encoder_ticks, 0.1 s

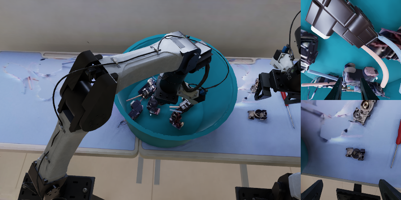R joints -4 93 72 -73 -10 -4, 271 -300 111, -5 17 -98, 0 -98 -17, 91. L joints -49 132 112 -79 -9 47, 291 17 49, 3 21 -98, -99 12 -1, 31. Camera -72 7 719, 47 6 -88, 7 -100 -3
2006,3101,2872,1216,1938,1997,91,1487,3546,3324,1154,1943,2581,31

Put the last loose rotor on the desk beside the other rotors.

1982,3007,2911,1207,1860,1911,92,1486,3546,3324,1154,1943,2581,31
